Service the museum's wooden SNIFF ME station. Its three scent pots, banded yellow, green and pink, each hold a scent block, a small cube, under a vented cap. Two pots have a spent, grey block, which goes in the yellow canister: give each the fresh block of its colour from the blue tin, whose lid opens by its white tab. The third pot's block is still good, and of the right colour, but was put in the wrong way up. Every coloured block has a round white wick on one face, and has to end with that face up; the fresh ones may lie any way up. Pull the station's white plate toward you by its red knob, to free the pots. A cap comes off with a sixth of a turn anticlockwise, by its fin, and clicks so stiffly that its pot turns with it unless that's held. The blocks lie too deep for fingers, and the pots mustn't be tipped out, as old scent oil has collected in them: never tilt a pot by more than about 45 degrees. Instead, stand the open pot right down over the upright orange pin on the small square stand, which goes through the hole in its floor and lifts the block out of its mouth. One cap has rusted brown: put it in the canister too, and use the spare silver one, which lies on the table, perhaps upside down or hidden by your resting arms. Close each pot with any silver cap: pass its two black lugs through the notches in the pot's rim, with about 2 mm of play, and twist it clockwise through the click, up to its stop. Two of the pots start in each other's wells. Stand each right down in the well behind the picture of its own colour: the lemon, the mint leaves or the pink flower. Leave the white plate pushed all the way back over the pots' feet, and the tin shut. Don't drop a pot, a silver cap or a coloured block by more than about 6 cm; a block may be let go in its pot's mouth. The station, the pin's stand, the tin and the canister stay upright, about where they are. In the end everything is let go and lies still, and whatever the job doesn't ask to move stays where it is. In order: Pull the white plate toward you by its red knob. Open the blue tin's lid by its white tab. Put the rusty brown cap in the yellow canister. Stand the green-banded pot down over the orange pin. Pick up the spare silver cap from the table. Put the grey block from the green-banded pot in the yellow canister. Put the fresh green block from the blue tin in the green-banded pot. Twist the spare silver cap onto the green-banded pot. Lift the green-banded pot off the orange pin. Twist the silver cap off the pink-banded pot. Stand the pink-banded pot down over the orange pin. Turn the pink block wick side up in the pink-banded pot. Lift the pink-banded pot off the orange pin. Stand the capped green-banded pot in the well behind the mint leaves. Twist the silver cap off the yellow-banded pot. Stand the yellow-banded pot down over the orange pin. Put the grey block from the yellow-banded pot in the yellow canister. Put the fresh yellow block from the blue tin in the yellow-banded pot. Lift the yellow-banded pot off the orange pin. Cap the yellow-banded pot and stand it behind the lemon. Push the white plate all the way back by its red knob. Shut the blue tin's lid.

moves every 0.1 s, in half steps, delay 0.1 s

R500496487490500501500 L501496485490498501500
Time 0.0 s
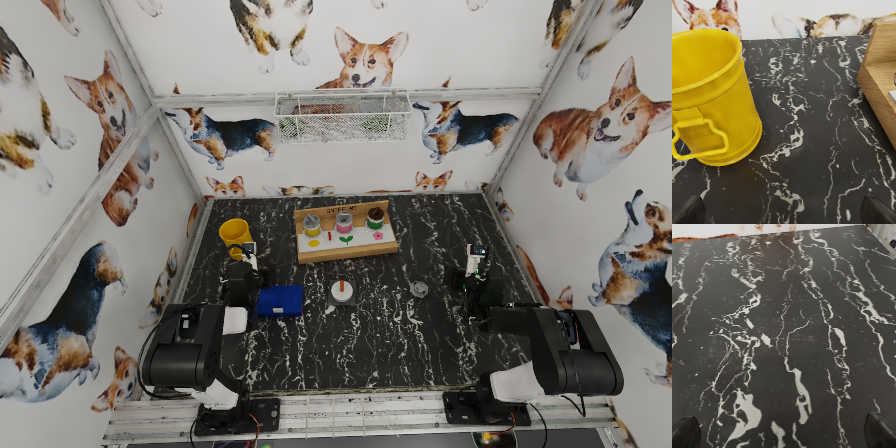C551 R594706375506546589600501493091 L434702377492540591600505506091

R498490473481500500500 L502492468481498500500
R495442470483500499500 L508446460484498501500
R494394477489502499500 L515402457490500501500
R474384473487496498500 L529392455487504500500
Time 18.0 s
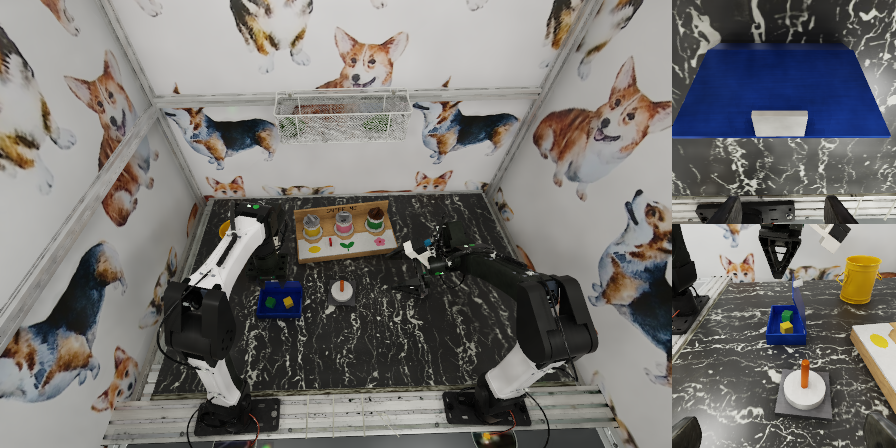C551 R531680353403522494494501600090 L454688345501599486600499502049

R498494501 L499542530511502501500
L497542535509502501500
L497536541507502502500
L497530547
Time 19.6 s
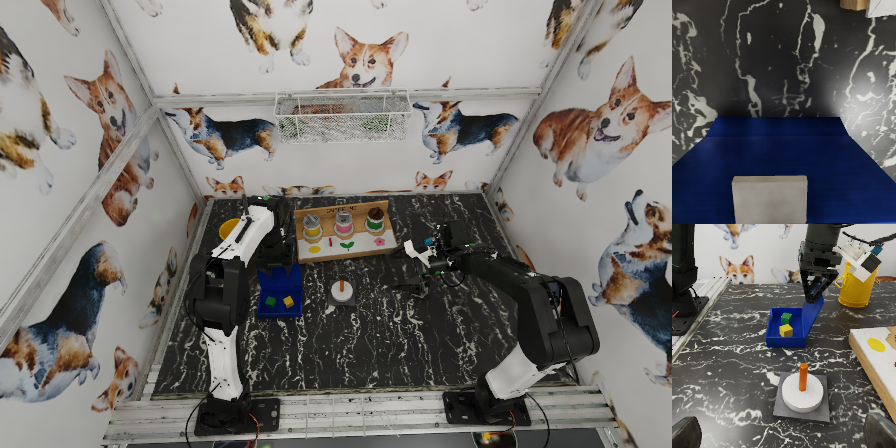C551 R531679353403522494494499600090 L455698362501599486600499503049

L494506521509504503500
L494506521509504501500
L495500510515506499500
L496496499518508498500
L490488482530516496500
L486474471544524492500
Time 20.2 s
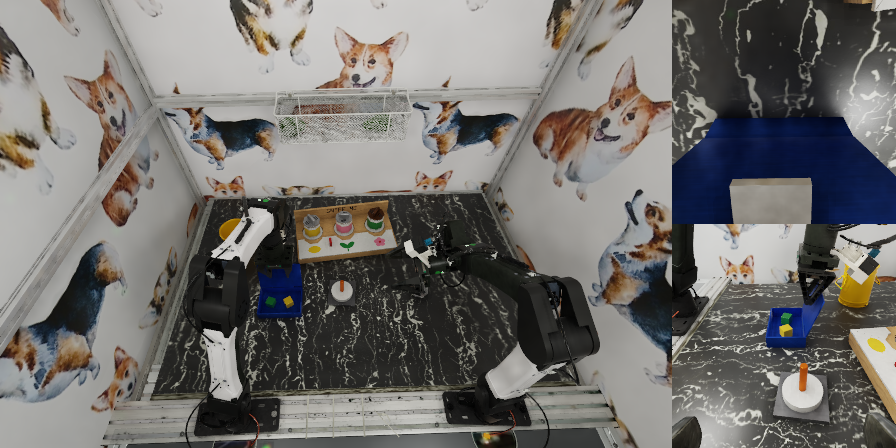C551 R531679353403522494494499600090 L454700359501599487600499501049

L477468469561534486500
L472470478572540483500
L469478481580546480500
L474484485583552477500
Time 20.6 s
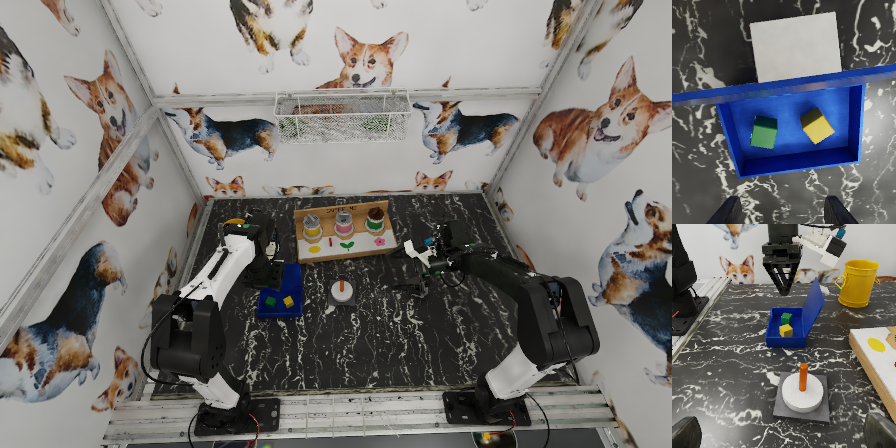C551 R531679353403522494494499600090 L449696348507600507599494489049

L475484481587556478500
L474482479590558479500
L475480483587554484500
L477480487585552489500
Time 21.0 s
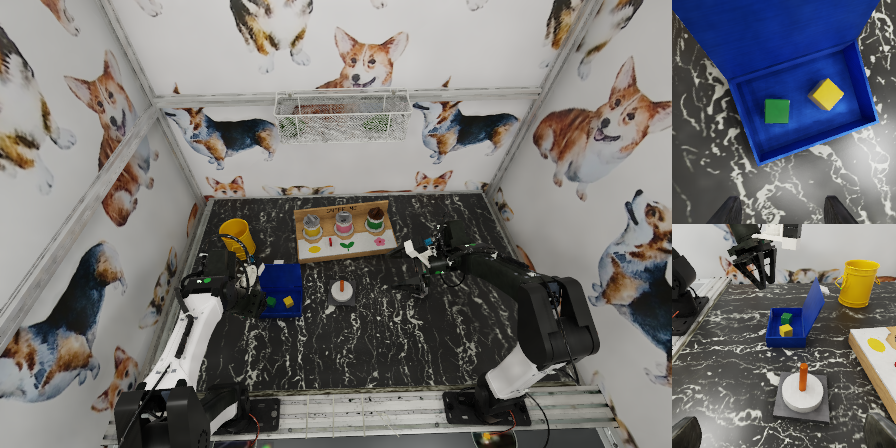C551 R531679353403522494494499600090 L440697336523589540594490468049

L473484496572540494500
L467490496560528497500
L485488507544524500500
L501488515533522504500
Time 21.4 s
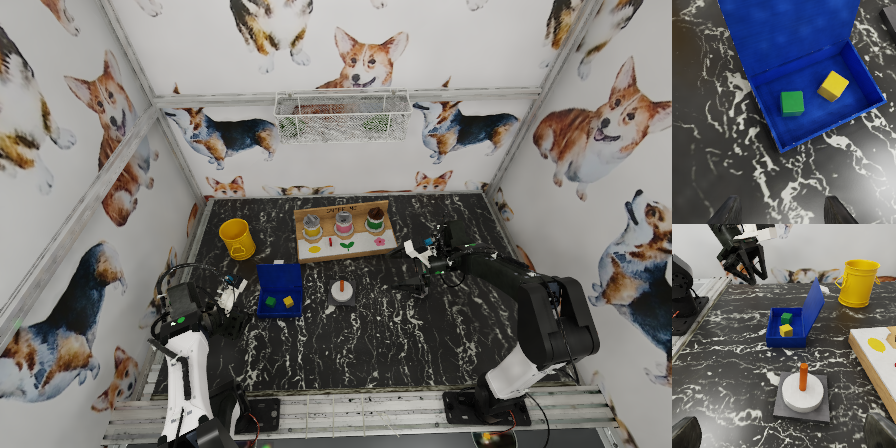C551 R531679353403522494494499600090 L433697331530576558592493461049

L513486519527520506500
L508488518523514505500
L505490515519510506500
L503492516516510505500
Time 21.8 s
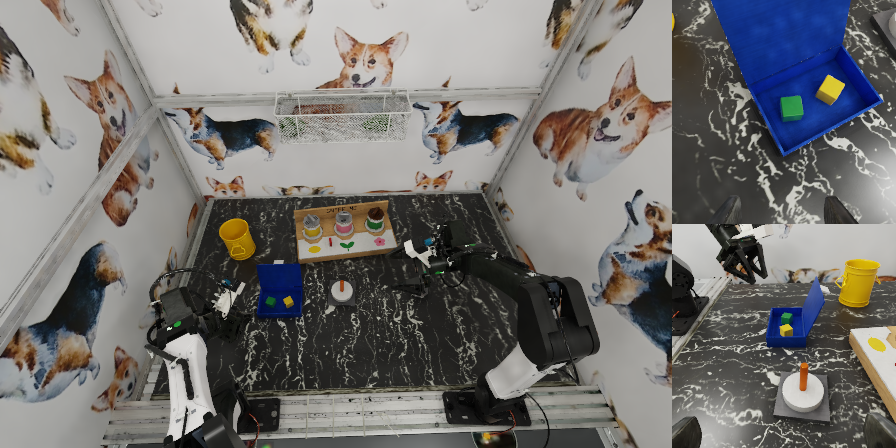C551 R531679353403522494494500600090 L434696332533574559590495456049

L502492514516508505500
L502494514516508505500
L502494514516508505500
L502494514516508505500
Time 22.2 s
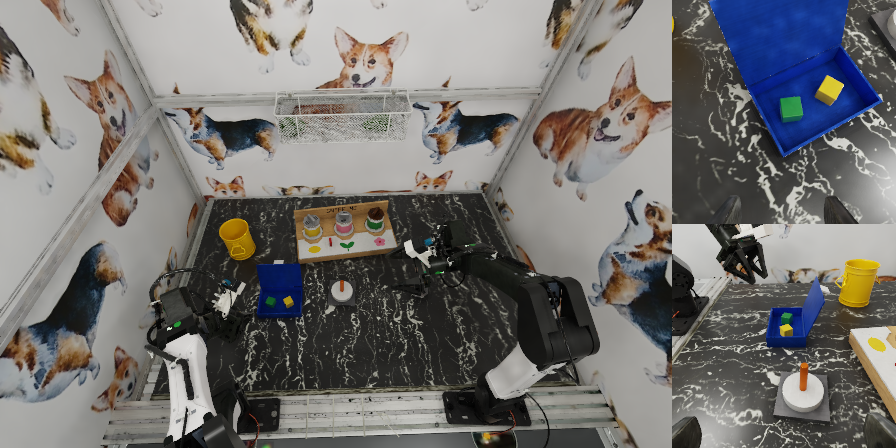C551 R531679353403522494494500600090 L434696332533573559589496455049

L502494514516506503500
L502494514516506503500
L502494514516506503500
L502494514516506503500
L502494514516506503500
L501494515516506503500
L500494513514506504500
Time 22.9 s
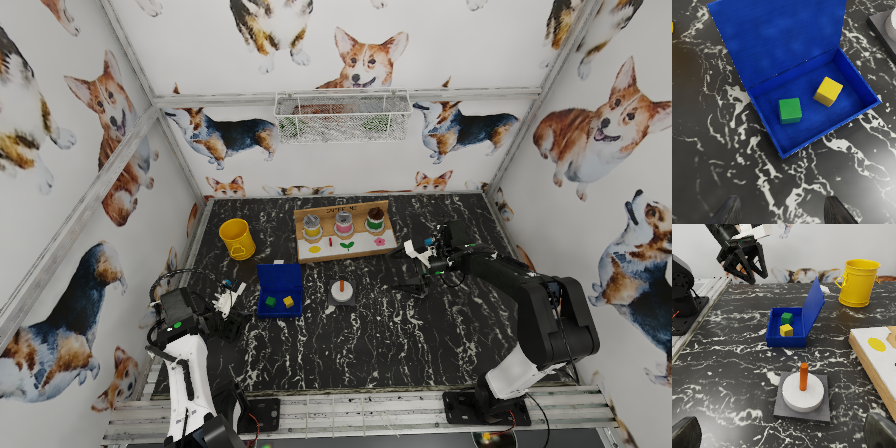C551 R531679353403522494494500600090 L435696332534572560589496454049

L498492513510504505500
L499494511508504506500
L497494509508502504500
L497496509508502504500
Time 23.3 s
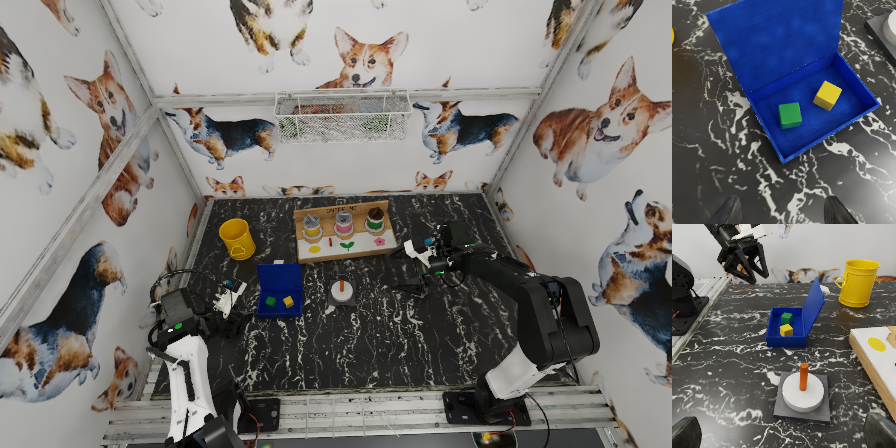C551 R531679353403522494494500600090 L435696333535571561588498453049

L496496508508502504500
L496496508508502504500
L498496507508502504500
L498496507508502504500
L498496507505502503500
L498496507505502503500
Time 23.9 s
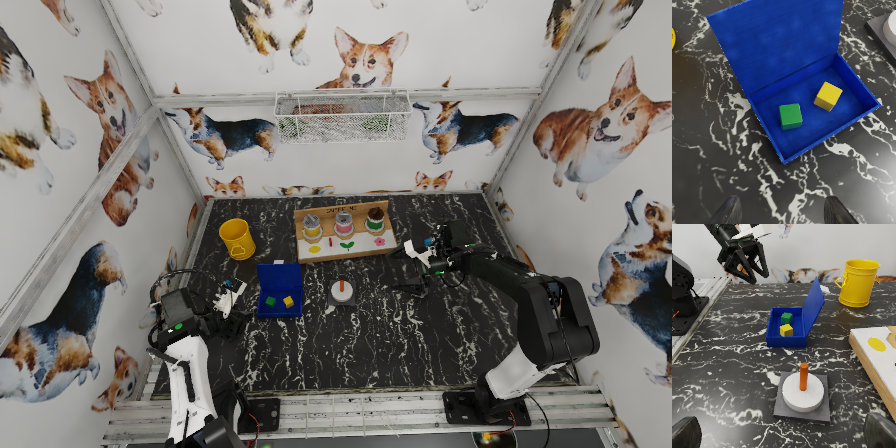C551 R531679353403522494494500600090 L435696333534571562588498453049

L498498507505502503500
L498496507505502503500
L491474511505494503500
L482450516503488501500
L497432541509486503500
L512424563515486506500
L545446580514488504500
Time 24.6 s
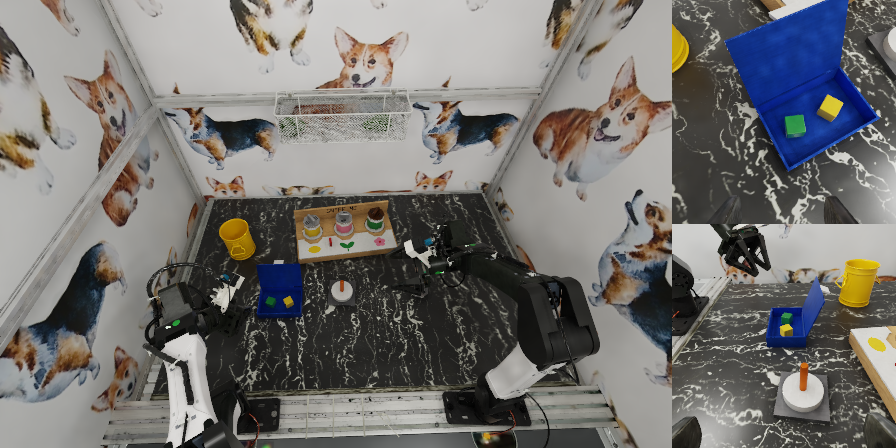C551 R531679353403522494494500600090 L436690335534570563589499454049

L556456593517486501500
L570460612518486498500
L577460626520484498500
L587456638522484497500
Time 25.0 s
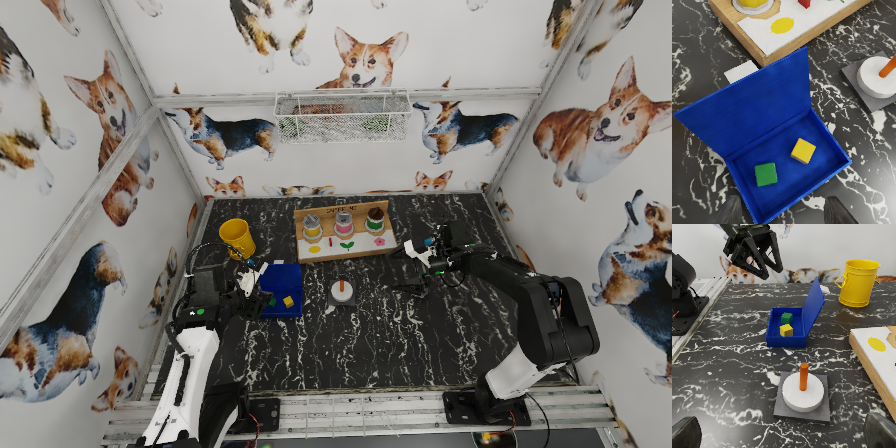C551 R531679353403522494494500600090 L451688345538569561586498449049

L593450644526484496500
L596444647528484495500
L599444649529484493500
L601448648527484493500
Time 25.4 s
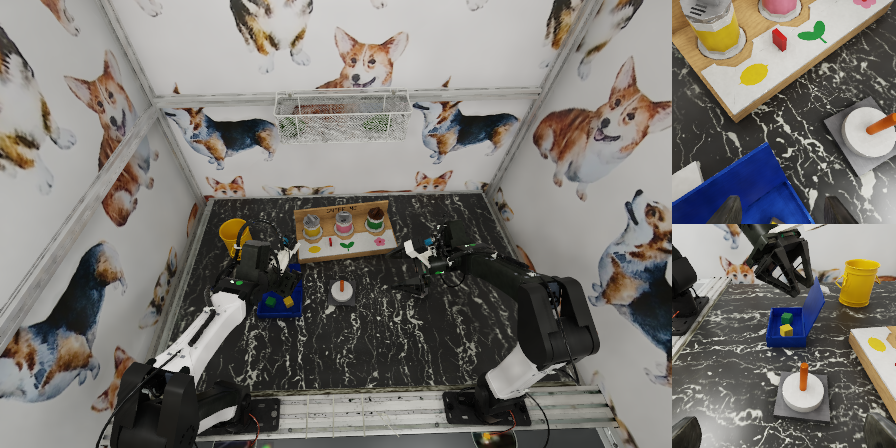C551 R531679353403522494494500600090 L472689364540569561585497447049

L603452643525486492500
L607452642525488492500
L608454637523488493500
L607458635521490493500
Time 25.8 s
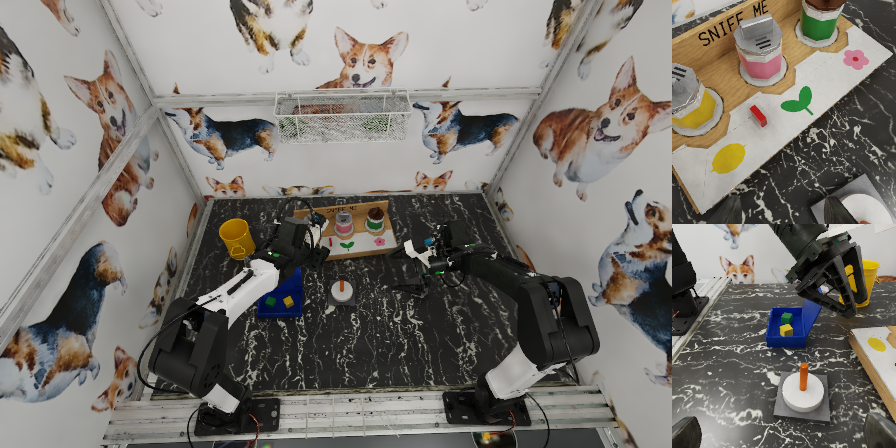C551 R531679353403522494494500600090 L488687380541566563585498447049

L608462631519490494500
L607466629517490494500
L605472623515490495500
L598480613511492496500
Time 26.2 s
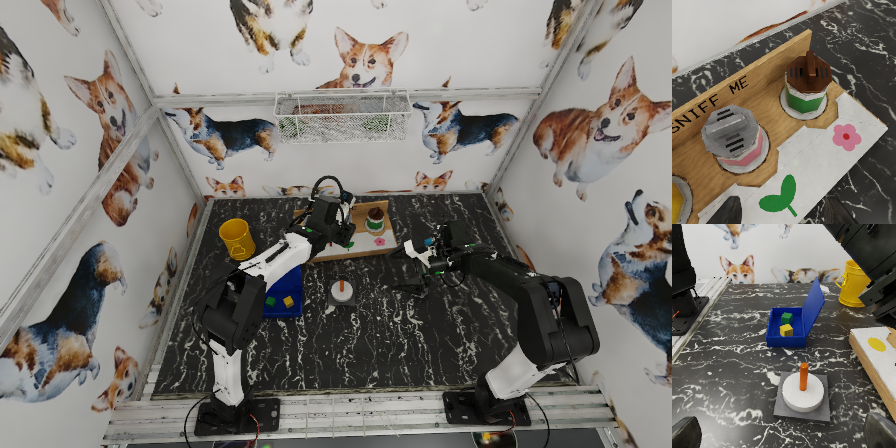C551 R531679353403522494494500600090 L511683402544560567584499446049

L591488605510492499500
L579486594511492496500
L573482588513492496500
L558492574513492496500
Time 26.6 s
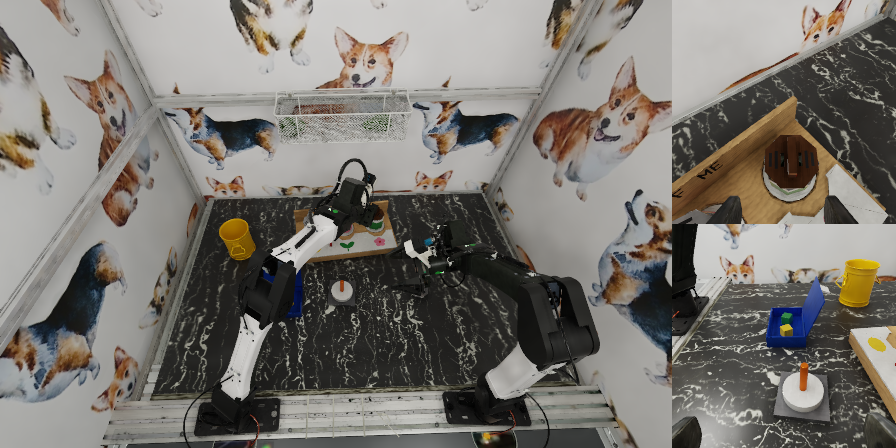C551 R531679353403522494494500600090 L525681416546555569584499446049

L546500565515492493500
L524526541510492497500
L511542528508492498500
L502548518506492498500
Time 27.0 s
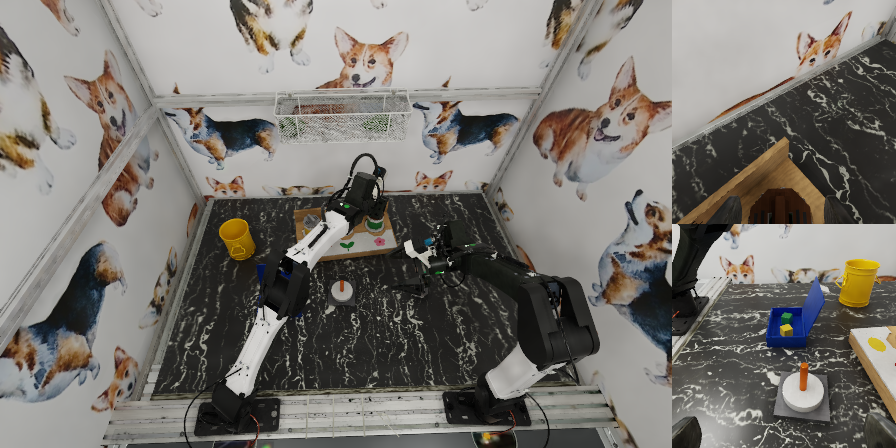C551 R531679353403522494494500600090 L532682423547552571584499445049

L499552515508492498500
L495556512506492500500
L495552510506492500500
L498518513510492497500
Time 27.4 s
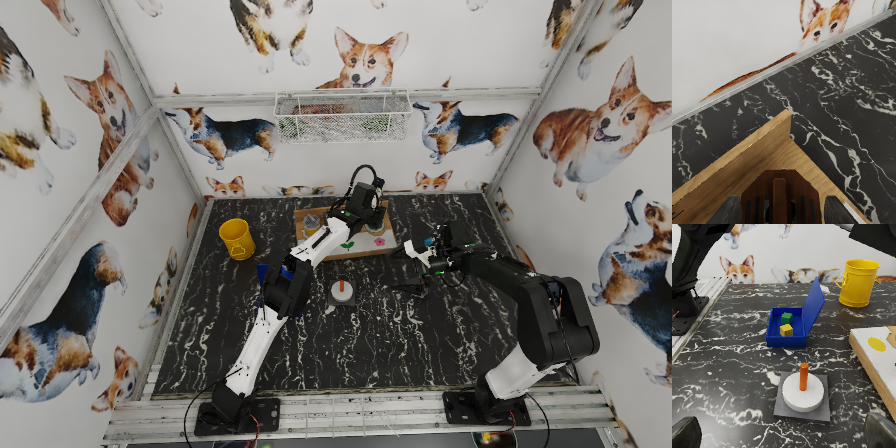C551 R531679353403522494494500600090 L531694422546556569584499446049

L501496516513494496500
L501488516511494496500
L501488515511494496500
L501488515510494497500
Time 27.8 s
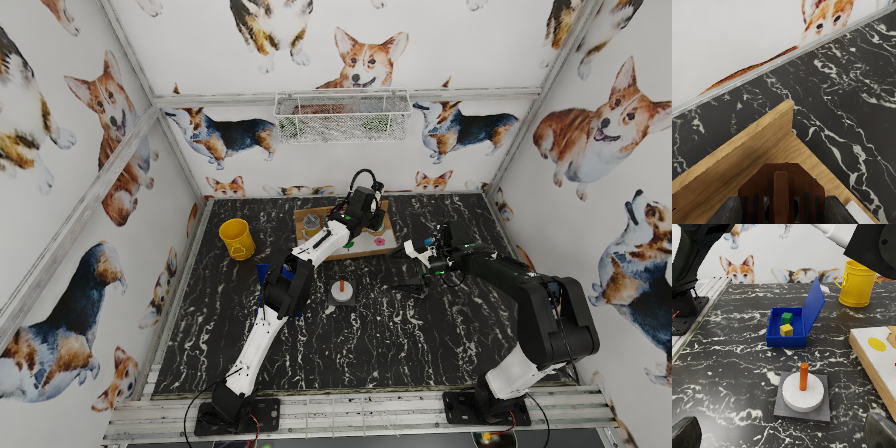C551 R531679353403522494494500600090 L531696422545555570584499446049

L501488515510494497500
L500488513510494497500
L500488513510494497500
L500488513510494497500
L500488513510494497500
L500488513510494497500
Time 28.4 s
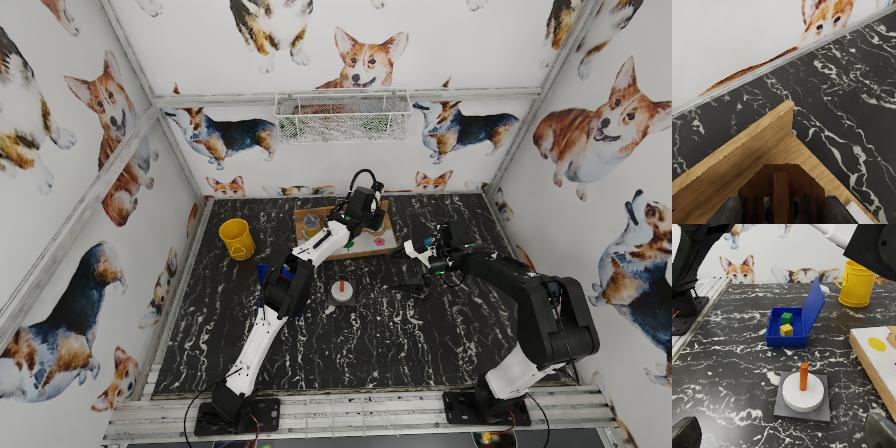C551 R531679353403522494494500600090 L531696422545555570584499446049

L500488513508494498500
L501488510508494498500
L501488510508494498500
L501488510508496498500
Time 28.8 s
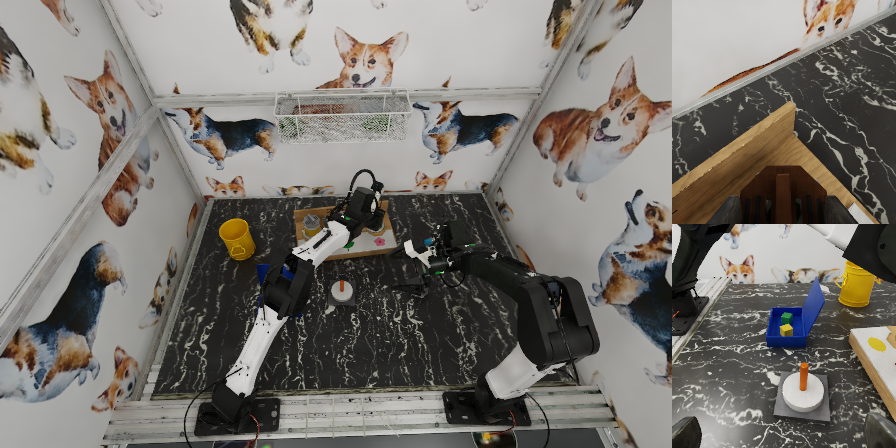C551 R531679353403522494494500600090 L531696423545554571585500447049

L501490510508496498500
L501490510508496498500
L501490510508496498500
L499490511506496498500
L501490510506496498500
L501492508506496498500
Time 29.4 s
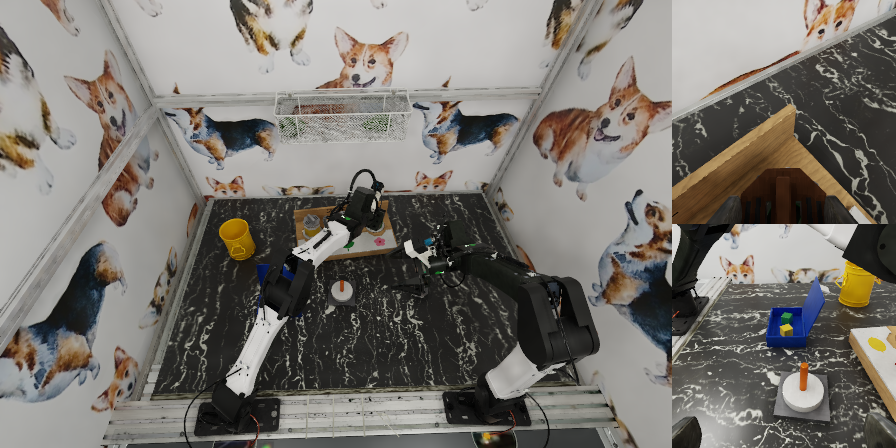C551 R531679353403522494494500600090 L531696423545553571585500447049

L501492508506496498500
L501492508506496498500
L500494506
L500494506
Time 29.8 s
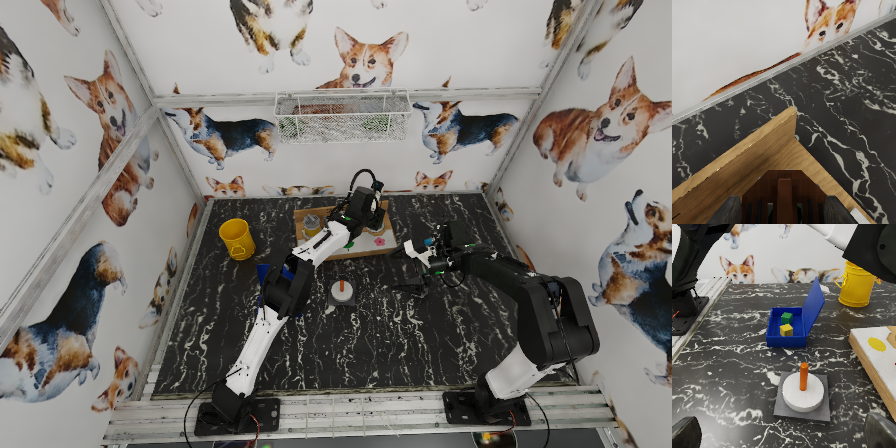C551 R531679353403522494494500600090 L531695423545553572585500447049

L501496504
L499498504
L501498504
L499498504
L501504502
L502510499
L502510499
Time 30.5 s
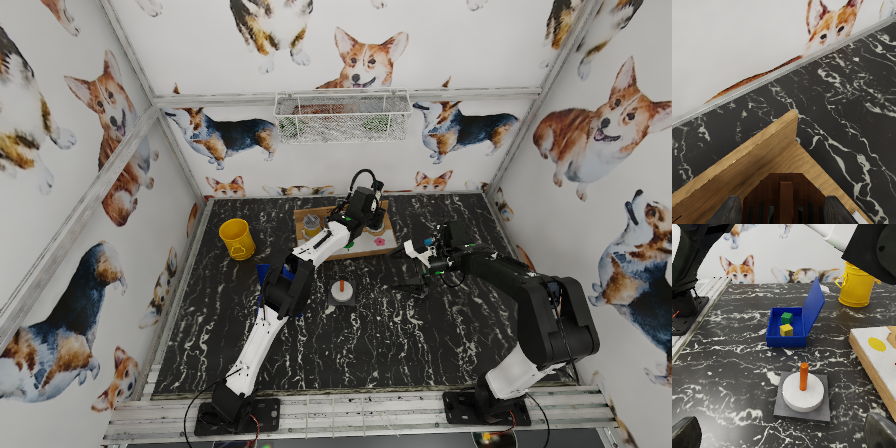C551 R531679353403522494494500600090 L531696423545552573585500448049

L502504499
L500500500500498500460
L500500500500498500460
L500500500498498501470
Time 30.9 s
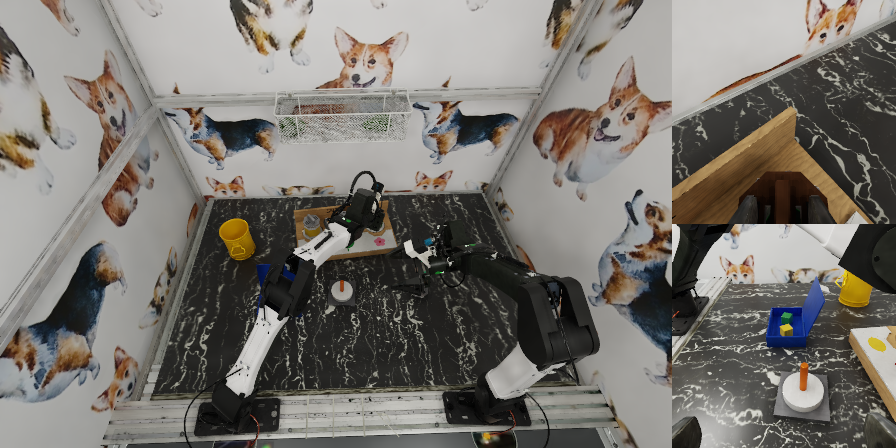C551 R531679353403522494494500600090 L532696423545551573585500448009

L498500501498498501491
L498500501498498501493
L498500501498498501493
L498500501498498501493
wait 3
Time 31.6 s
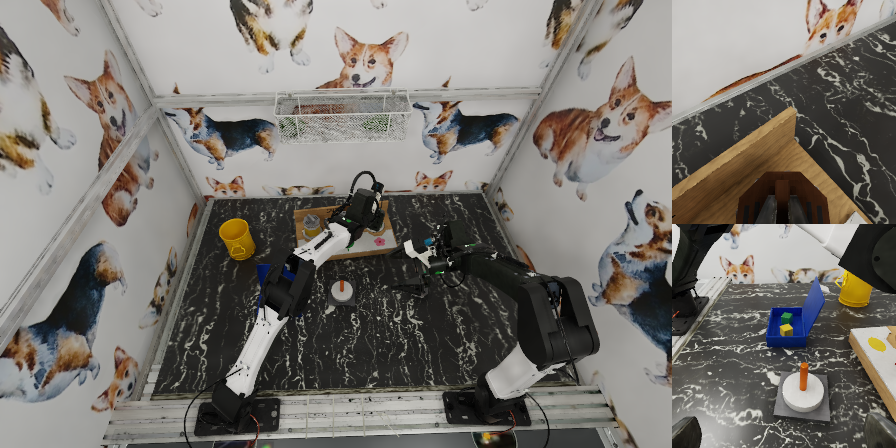C551 R531679353403522494494500600090 L532696423545552573585500448008

hold
L497494499497500503493
L497486497493500504493
L497462499495500504493
